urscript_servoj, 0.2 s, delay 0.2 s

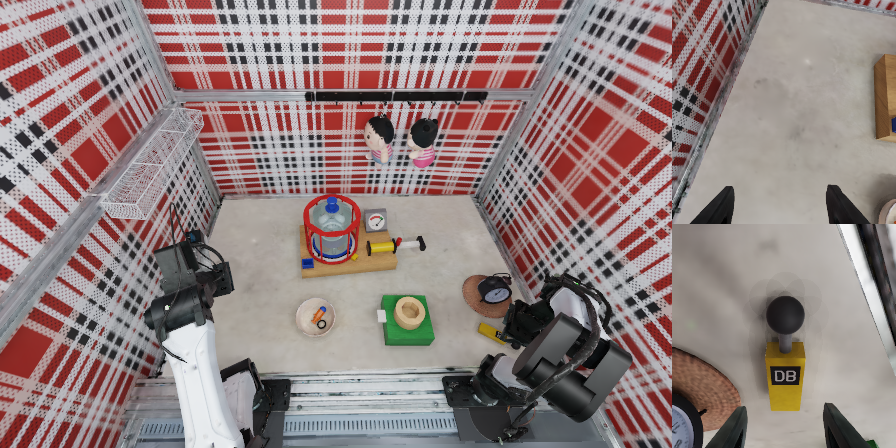R joints -45 69 41 -63 -9 78, 135 -401 59, 9 13 -99, -84 54 -1, 50. L joints 25 45 61 -61 7 7, 213 378 256, 69 18 -71, 25 -97 0, 60. Camera -140 91 837, 66 -2 -75, -2 -100 1
servoj([-0.7893, 1.2025, 0.7100, -1.0980, -0.1629, 1.3570]) # right
rq_move(119) # right
servoj([0.4305, 0.7796, 1.0623, -1.0628, 0.1256, 0.1191]) # left
rq_move(92) # left

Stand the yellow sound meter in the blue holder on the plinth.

servoj([-0.7648, 1.2232, 0.6527, -1.0143, -0.1658, 1.3807]) # right
rq_move(120) # right
servoj([0.4276, 0.7794, 1.0591, -1.0554, 0.1274, 0.1198]) # left
